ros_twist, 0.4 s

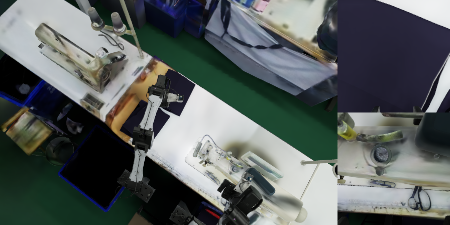R 276 -215 301, 44 3 -90, 4 -100 -2, 94. L 508 295 65, 22 -21 -95, -86 -49 -9, 33. Camera 172 77 1389, 21 13 -97, 55 -84 0

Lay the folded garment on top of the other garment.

right_twist: {linear: {x: 0.000, y: 0.000, z: 0.000}, angular: {x: 0.00, y: 0.00, z: 0.00}}
right_gripper: {position: 0.095}
left_twist: {linear: {x: -0.016, y: -0.069, z: -0.022}, angular: {x: 0.34, y: 0.15, z: -0.46}}
left_gripper: {position: 0.034}
